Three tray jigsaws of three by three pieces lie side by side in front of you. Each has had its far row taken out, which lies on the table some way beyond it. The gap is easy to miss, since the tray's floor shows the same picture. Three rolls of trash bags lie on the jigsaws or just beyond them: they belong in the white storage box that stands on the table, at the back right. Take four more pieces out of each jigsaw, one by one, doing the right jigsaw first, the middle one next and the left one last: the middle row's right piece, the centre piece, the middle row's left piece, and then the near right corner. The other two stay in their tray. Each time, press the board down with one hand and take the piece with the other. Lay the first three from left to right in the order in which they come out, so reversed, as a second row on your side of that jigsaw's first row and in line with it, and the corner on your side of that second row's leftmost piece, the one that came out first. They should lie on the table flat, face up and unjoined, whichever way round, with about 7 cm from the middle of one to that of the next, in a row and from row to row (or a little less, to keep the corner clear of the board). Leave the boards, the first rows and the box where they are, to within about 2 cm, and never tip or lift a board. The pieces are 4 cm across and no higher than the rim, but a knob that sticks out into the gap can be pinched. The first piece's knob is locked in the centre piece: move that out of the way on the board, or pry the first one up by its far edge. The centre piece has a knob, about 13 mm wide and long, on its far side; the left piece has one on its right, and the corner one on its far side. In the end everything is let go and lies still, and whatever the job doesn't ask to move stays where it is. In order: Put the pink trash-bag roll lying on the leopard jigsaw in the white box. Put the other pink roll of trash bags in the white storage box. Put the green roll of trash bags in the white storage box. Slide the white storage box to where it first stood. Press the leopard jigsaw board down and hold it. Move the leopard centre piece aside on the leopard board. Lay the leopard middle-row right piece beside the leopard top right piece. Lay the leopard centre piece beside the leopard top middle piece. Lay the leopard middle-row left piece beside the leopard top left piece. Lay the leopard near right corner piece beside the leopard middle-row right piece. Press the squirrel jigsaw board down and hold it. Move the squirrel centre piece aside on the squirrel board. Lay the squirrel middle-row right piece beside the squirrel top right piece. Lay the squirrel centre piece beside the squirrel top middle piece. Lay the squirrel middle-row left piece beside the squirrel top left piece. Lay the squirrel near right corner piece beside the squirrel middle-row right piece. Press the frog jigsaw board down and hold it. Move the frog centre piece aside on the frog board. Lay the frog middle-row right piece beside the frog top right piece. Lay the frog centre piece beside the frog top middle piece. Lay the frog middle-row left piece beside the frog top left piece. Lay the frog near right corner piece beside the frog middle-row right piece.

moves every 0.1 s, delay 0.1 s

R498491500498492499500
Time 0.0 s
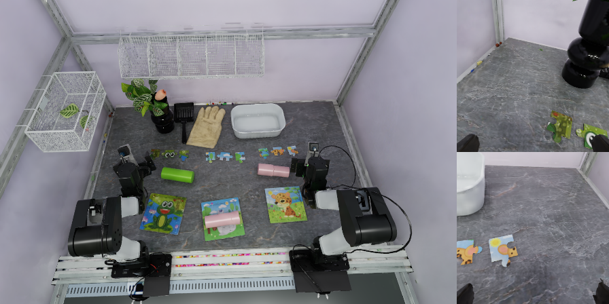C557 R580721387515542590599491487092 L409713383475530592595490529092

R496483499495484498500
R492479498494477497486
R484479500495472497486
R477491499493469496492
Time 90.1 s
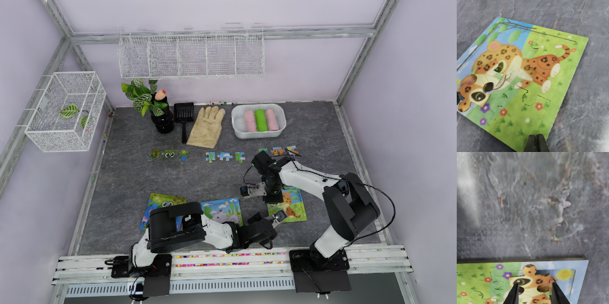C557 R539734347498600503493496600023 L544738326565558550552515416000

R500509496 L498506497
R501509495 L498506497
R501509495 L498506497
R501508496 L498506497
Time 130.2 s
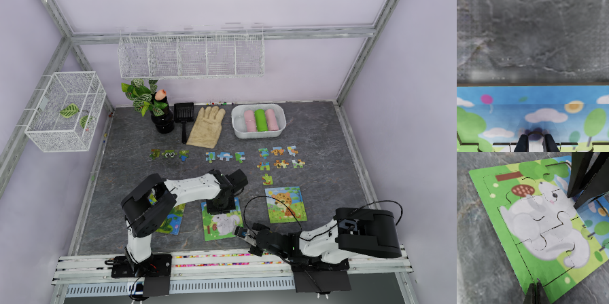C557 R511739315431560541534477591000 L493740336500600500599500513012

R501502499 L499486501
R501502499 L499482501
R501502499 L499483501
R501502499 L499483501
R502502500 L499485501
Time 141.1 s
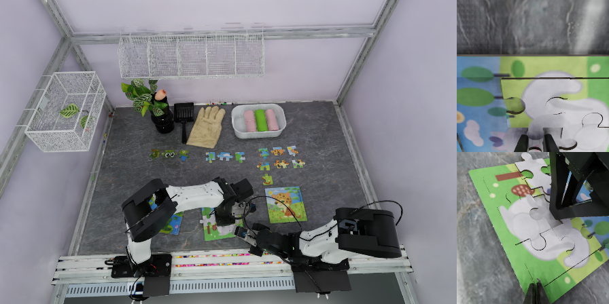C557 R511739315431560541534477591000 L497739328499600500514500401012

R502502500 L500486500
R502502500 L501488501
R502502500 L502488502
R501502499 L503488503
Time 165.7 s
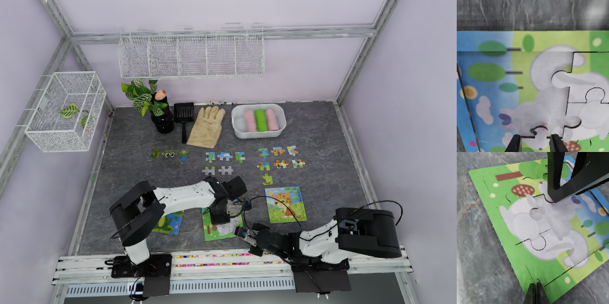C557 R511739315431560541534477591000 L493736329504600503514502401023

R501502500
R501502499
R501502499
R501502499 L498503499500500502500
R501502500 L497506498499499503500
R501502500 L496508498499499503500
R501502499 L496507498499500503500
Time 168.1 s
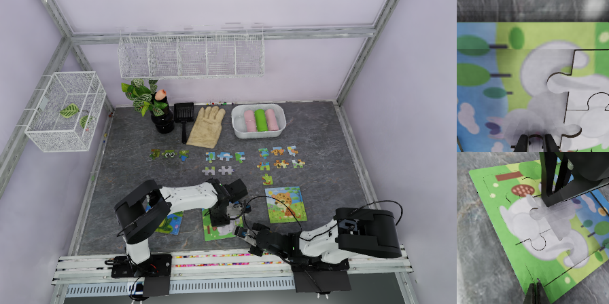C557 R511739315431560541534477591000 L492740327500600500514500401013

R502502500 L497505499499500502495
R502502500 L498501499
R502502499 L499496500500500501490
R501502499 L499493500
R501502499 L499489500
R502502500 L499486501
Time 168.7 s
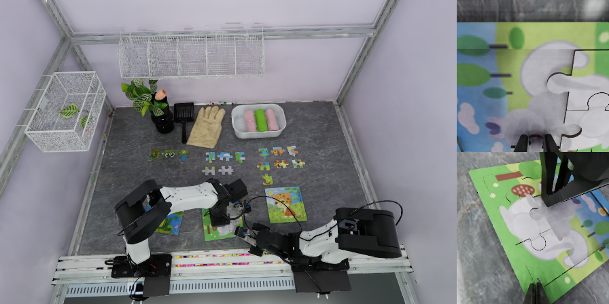C557 R511739315431560541534477591000 L492740327500600500514500401012

R501502500 L499483501
R501502499 L499484501
R501502499 L500486501
R501502499 L501487502
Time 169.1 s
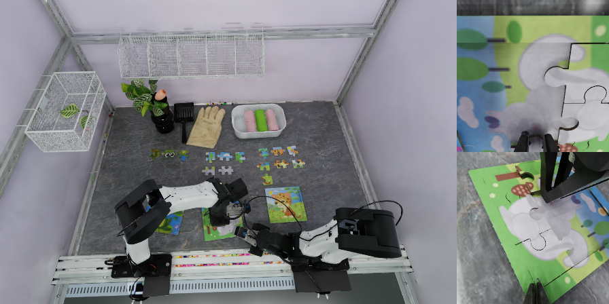C557 R511739315431560541533477591000 L491739327498600498515499401012

R502502500 L503487503
R502502500 L504488504502500498490
R501502500 L503490503502500498490
R501502499 L502492502
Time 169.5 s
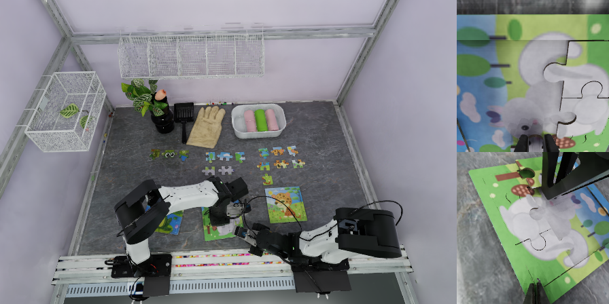C557 R511739315431560541533477591000 L492737327498600498515499401012

R501502499 L500496501
R501502499
R501502499
R501502499
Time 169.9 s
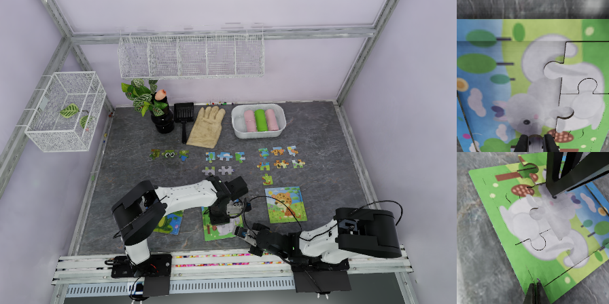C557 R511739315431560541533477591000 L492736327499600499515499401012

R502502500 L504494507501501499490
R502502500 L508487514
R502502500 L516486525502502498490
R501502499 L519492534502503498490
R501502499 L517502538501504501490
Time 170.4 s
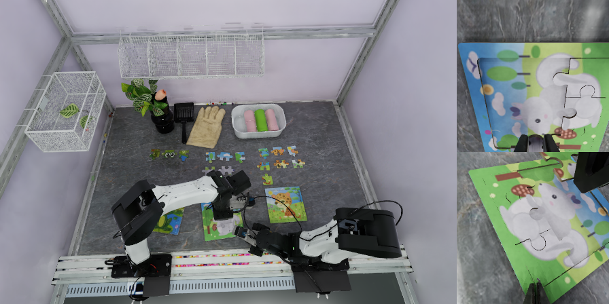C557 R511739315431560541533477591000 L497730332504600503514502401012

R501502499 L508511525499504503490
R501502499 L509512524500505503490
R501502500 L511510527500505502490
R502502500 L519509537501505501490
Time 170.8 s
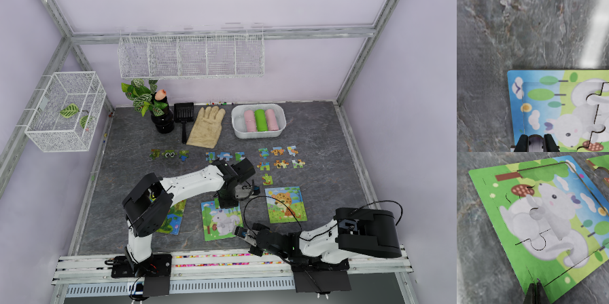C557 R511739315431560541533477591000 L502729343505600505512504401012

R502502500 L512511528500504501490
R501502499 L511512527500505501490
R501502499 L512513527500505502490
R501502499 L519512537501505500490
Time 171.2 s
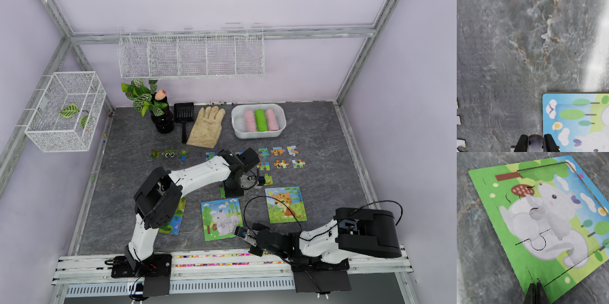C557 R511739315431560541533477591000 L507728352506600508510507401012

R501502499 L513513528500504501490
R501502499 L510514526500504501490
R502502500 L511514527500505502490
R502502500 L518514535500505501490
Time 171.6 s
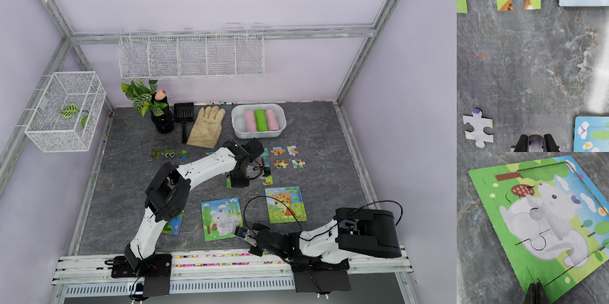C557 R511739315431560541533477591000 L513728362509599510507510401012

R502502500 L511515527500504501490
R501502499 L509519526499504502490
R501502499 L509523526498504502490
R501502499 L513523527499504501490
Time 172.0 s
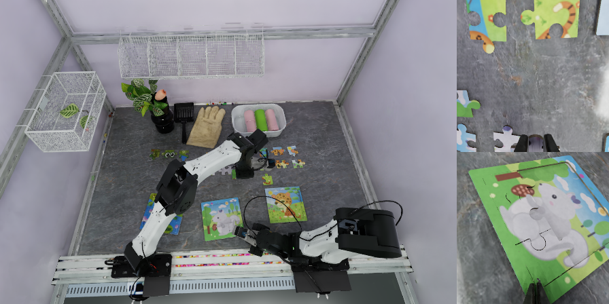C557 R511739315431560541533477591000 L518728372511599513505513401012

R501502499 L508528521498503502490
R502502500 L502531512497503503490
R502502500 L501529507497503503490
R501502500 L499528503497502502490
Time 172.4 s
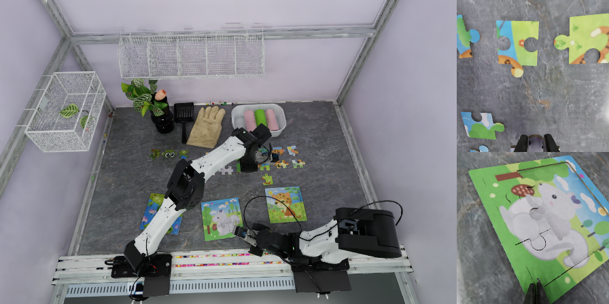C557 R511739315431560541533477591000 L523731379512598515503514401012

R501502499 L498524502498502502490
R501502499 L498520502
R501502499 L497516502498501502514
R502502499 L497512502498501502511
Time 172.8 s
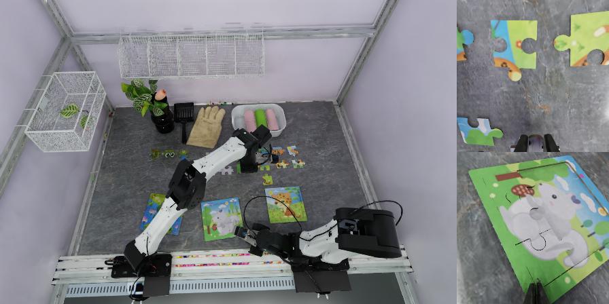C557 R511739315431560541533477591000 L523733380512598514502514401013

R501502499 L497506502498501501509
R502502500 L498501502
R502502500 L497498499497493501500
R502502500 L496495495495485501500
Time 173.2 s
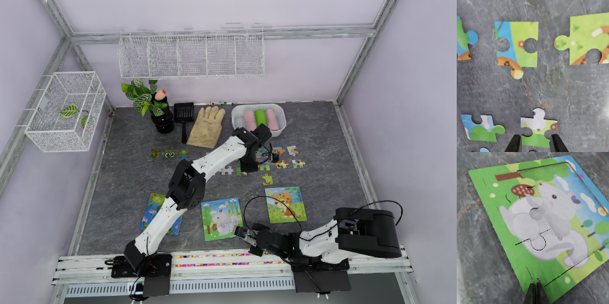C557 R511739315431560541533477591000 L523730380512598514502514401023

R501502499 L492500485494477501500
R501502499 L489508475494474501500
R501502499 L486512468494472501500
R502502500 L492500470497471498500
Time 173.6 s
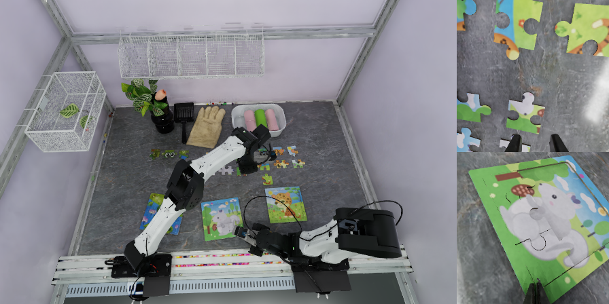C557 R511739315431560541533477591000 L518731374506599509521508403023

R502502500 L500492475501470494500
R501502499 L499492477501470494500
R501502499 L497496476500469495500
R501502499 L495500476500469496500
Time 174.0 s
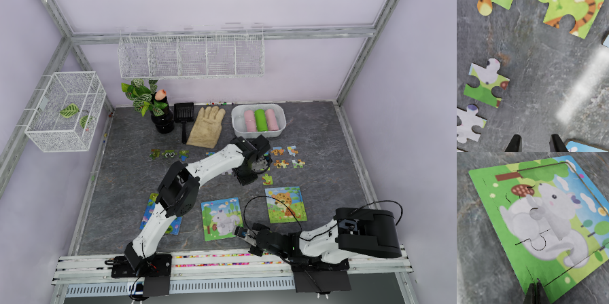C557 R511739315431560541533477591000 L516729364505600508547505412023

R501502500 L495501475499469497500
R502502500 L494501474499469497500
R501502500 L494499474499469497500
R501502499 L493500473499469497500
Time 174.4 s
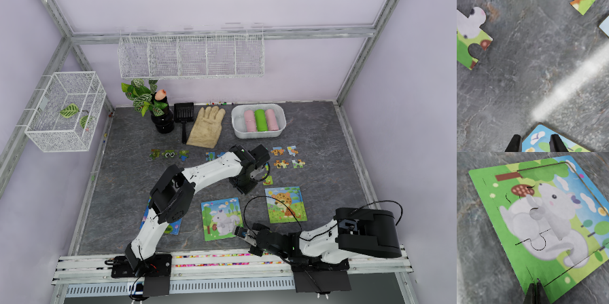C557 R511739315431560541533477591000 L513729354503600506570502428023

R501502499 L493500473499469497500
R501502499 L493501473499469497500
R501502499 L492501473499469497500
R501502500 L492501472498469497500
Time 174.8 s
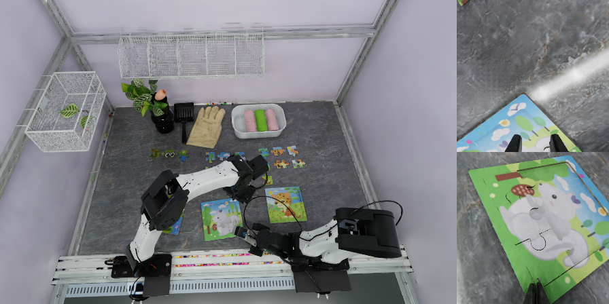C557 R511739315431560541533477591000 L510729344503600505587500451023

R501502500 L492502472498469498500
R501502500 L492502471498469498500
R501502499 L493504472497469498500
R501502499 L493505474497469498500
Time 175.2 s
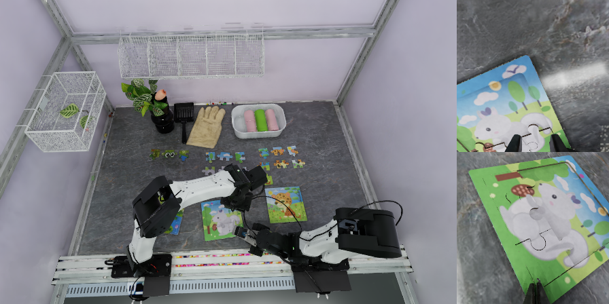C557 R511739315431560541533477591000 L508728335502600504597499477023

R501502499 L496504484497477498500
R502502499 L497509489497477498500
R501502499 L498514492497477498500
R501502500 L497514493497481499500
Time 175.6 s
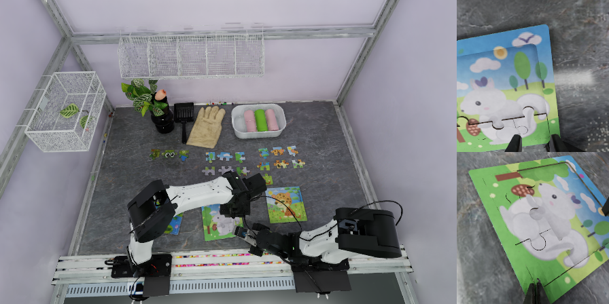C557 R511739315431560541533477591000 L506729330503600503600497501023

R502502500 L499514496498488499500
R502502500 L500512498499493499500
R501502499 L500514498499497499500
R501502499 L498516498
